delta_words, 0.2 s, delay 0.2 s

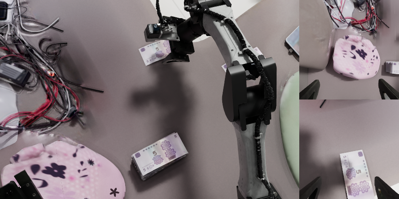R 39 881 474, -61 79 -4, -17 -8 98, 86. L -270 646 42, -22 88 42, 86 -2 50, 94. Camera 950, 0 94 33, 100 0 0

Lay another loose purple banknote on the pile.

R right 7 down 36 away 29 tipnear 4 cw 3 tipright 3 close 1 L right 0 tipaway 0 open 1
